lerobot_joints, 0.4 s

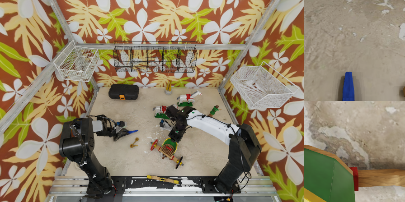R joints 40 103 79 -67 -14 -14, 220 -67 84, -18 16 -97, 79 -57 -24, 4. L joints 13 107 46 -27 56 87, 301 233 13, 21 -80 -57, -97 -25 0, 16. Camera -50 65 799, 63 0 -78, 0 -100 0
{"right_j1.pos": 40.1, "right_j2.pos": 103.3, "right_j3.pos": 78.7, "right_j4.pos": -67.1, "right_j5.pos": -13.8, "right_j6.pos": -14.3, "right_grip.pos": 5, "left_j1.pos": 13.3, "left_j2.pos": 106.6, "left_j3.pos": 46.2, "left_j4.pos": -26.8, "left_j5.pos": 55.7, "left_j6.pos": 87.4, "left_grip.pos": 17}

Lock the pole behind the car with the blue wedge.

{"right_j1.pos": 40.2, "right_j2.pos": 102.9, "right_j3.pos": 78.8, "right_j4.pos": -67.3, "right_j5.pos": -13.5, "right_j6.pos": -14.4, "right_grip.pos": 34, "left_j1.pos": 13.1, "left_j2.pos": 102.8, "left_j3.pos": 48.1, "left_j4.pos": -35.6, "left_j5.pos": 55.6, "left_j6.pos": 85.7, "left_grip.pos": 0}
